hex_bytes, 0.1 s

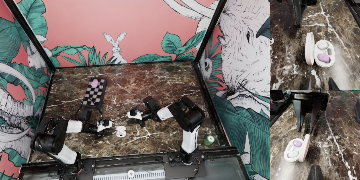R -43 937 389, -89 40 -20, -21 3 98, 0. L -154 959 338, 85 52 3, 7 -7 -99, 27. Camera 986, -1 83 56, 100 1 0

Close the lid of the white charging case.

7FA7FC7FC7FB8077FFFFF7EC8018047FC8097FDB6E
